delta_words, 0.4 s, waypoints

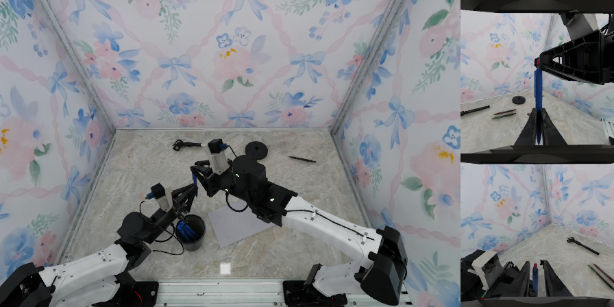R -87 542 389, -82 18 54, 57 22 79, 23. L -104 618 365, 68 -24 69, 66 -20 -72, 9. Camera 888, 1 78 63, 100 -1 0

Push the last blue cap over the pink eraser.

R right 58 down 9 near 16 tipnear 7 tipright 10 open 1 L right 0 close 9
